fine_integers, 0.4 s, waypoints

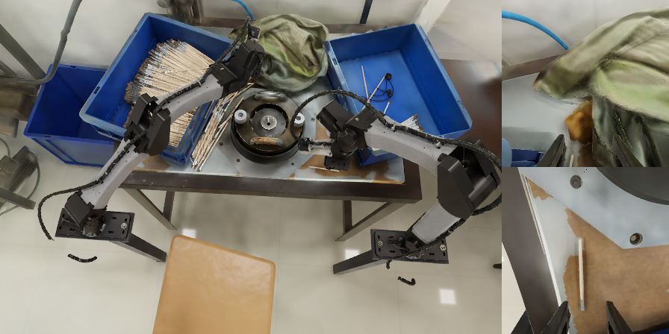R 224 -217 39, 1 10 -100, 99 -13 0, 34. L 568 41 65, 85 -13 -51, -21 -97 -10, 44. Camera -173 1 992, 36 1 -93, 7 -100 1
22372,-21663,3862,-23137,-20259,-1148,3432,56789,4067,6450,26924,-3609,15511,4390

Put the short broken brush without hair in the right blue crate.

22124,-21910,3734,-23106,-20409,-1130,3448,56787,4069,6440,26927,-3611,15509,4388
